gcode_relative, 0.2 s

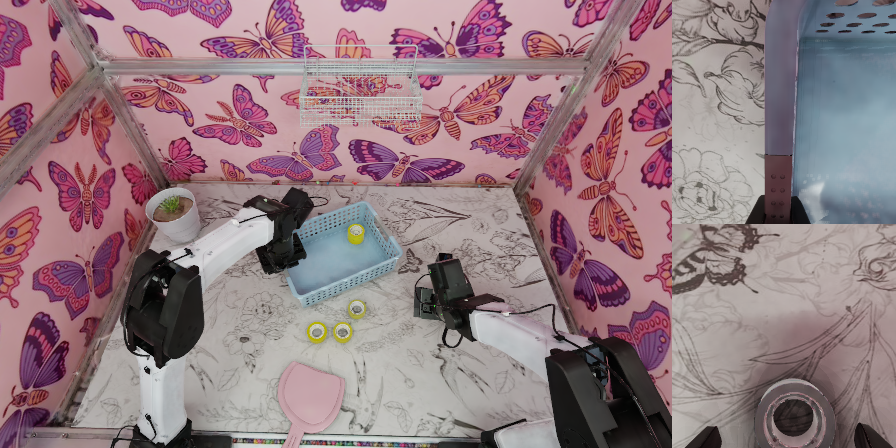R 324 -240 34, 52 -5 -85, -8 -100 1, 74. L 391 135 80, 17 9 -98, 45 -89 0, 12. Camera -52 -13 815, 62 2 -79, 2 -100 -1

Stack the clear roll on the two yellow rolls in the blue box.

T1 G91 G1 X1.0 Y0.0 Z-5.8 A0.0 B0.0 C0.0 S74.6
T2 G91 G1 X0.0 Y0.0 Z0.0 A0.0 B0.0 C0.0 S0.0
